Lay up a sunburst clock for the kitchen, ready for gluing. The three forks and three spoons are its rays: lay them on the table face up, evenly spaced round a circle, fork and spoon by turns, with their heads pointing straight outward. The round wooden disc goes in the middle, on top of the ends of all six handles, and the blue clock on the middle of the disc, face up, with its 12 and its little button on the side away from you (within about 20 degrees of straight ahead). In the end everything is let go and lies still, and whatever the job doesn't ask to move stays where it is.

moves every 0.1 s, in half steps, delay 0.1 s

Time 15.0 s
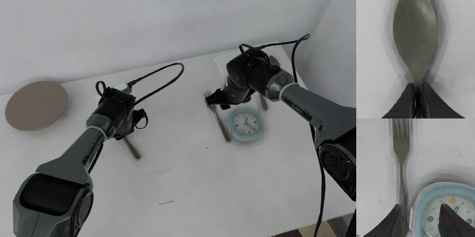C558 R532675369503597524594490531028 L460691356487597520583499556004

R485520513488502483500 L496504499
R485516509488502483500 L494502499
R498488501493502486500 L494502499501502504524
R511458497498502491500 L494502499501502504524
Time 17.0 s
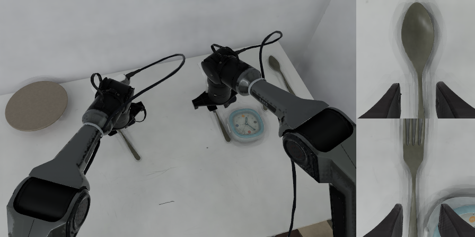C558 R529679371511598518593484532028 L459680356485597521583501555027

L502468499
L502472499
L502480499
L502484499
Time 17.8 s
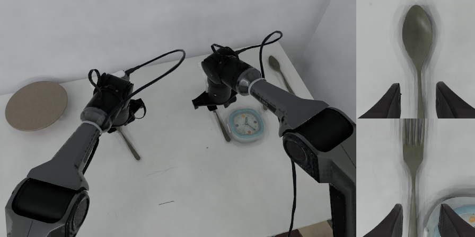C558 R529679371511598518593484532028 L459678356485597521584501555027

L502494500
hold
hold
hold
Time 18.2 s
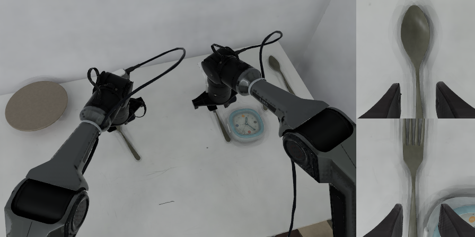C558 R529679371511598518593484532028 L460677356486597521584500555027

hold
R502506500
R502512500
R502518500498500500500
R504524499496500499500
R502528499495500497500
R502534499495500497500
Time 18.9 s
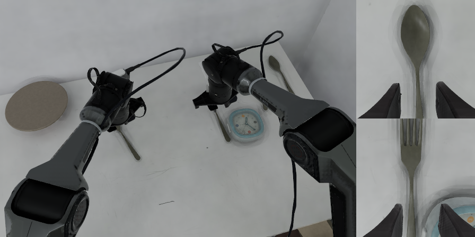C558 R530680371512598517593484532028 L460677356486597521584500555027

R502536499495500497500
R502534500
R501532502494500499500
R501534502
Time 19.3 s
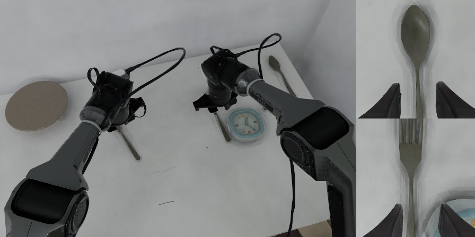C558 R530682371513598515593483532028 L460677356486597521584500555027

R502534500494502499500
R500532500
R498526500
R496526501
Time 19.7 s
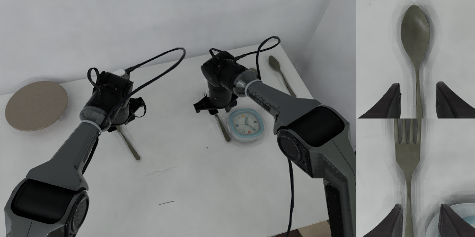C558 R531686371514598513593483531028 L460677356486597521584500555027

R496528499
R496530499
R499534498
R499536494
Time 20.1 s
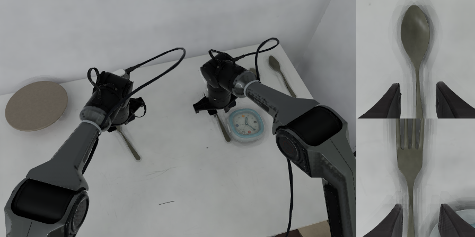C558 R530687372513598514593483531028 L460677356486597521584500555027

R501536494
R501536494
R501536494
R501536494
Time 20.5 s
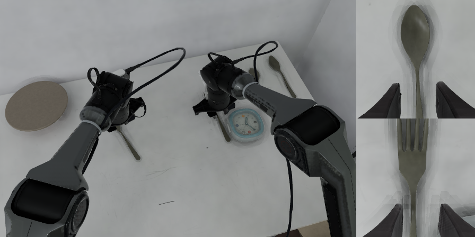C558 R530690372513598514594483531028 L460677356486597521584500555027

R502538492
R502536492
R503536495
R500500500500500500500
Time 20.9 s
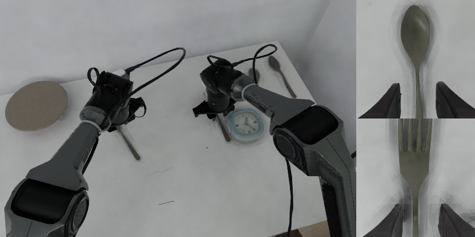C558 R530691372513598514594483531028 L460677356486597521584500555027

hold
R500504500
R500504500
R500504498500500500473
R500504498500500500473
R500504498498500500488
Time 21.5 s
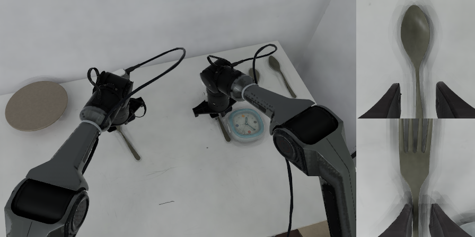C558 R530691372513598514594483531004 L460677356486597521584500555027

R500504498
R500504498
R500504498
R500484500
R500464498
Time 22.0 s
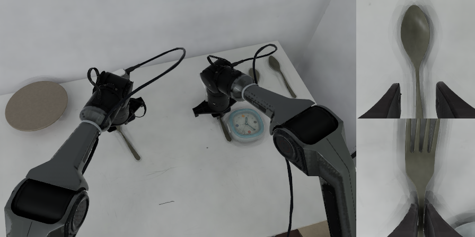C558 R530691372513598514594483531004 L460677356486597521584500555027

R498440500
R499424498
R499438498
R499460496
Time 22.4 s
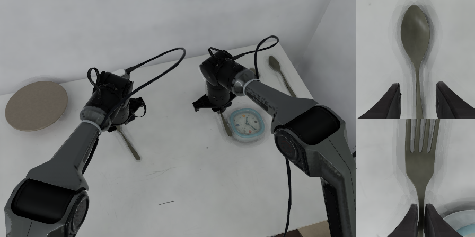C558 R530683373514598514594482531004 L460677356486597521584500555027

R497482495
R497490495
R497490497
R497490497
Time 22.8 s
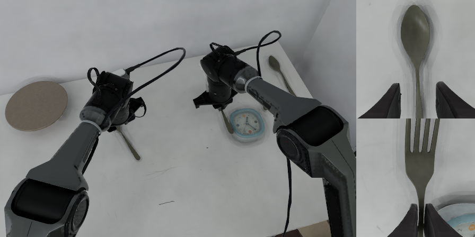C558 R530682373514598514594483531004 L460677356486597521584500555027

R497490497
R498492500
R498496500
hold
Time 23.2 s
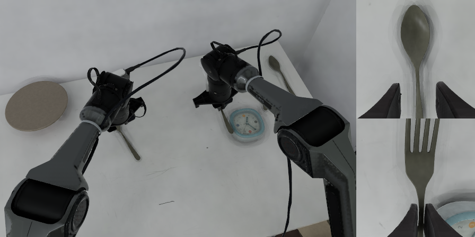C558 R530681373513598514594483531004 L460677356486597521584500555027

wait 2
R479494493502512507497 L483492475493510502500
R458486486505522514497 L467486451489522503500
R454486485507524514497 L463484448489524503500
R447486483506526516497 L454486443489524501500
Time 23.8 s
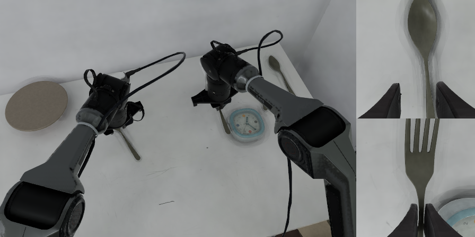C558 R527679371510598514597487522004 L457675351487597518588504546027

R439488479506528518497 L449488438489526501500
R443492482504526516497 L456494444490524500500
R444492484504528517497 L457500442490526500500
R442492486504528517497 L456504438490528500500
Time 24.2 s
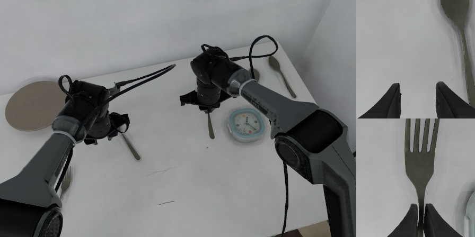C558 R518677367505599515600494506004 L449672340489598513595506532027

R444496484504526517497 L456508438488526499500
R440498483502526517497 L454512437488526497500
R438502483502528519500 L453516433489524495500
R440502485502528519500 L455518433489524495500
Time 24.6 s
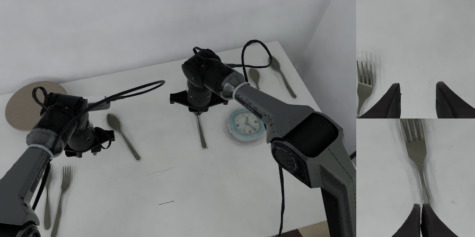C558 R510676364500599516600502490000 L441671329491599509598507517027

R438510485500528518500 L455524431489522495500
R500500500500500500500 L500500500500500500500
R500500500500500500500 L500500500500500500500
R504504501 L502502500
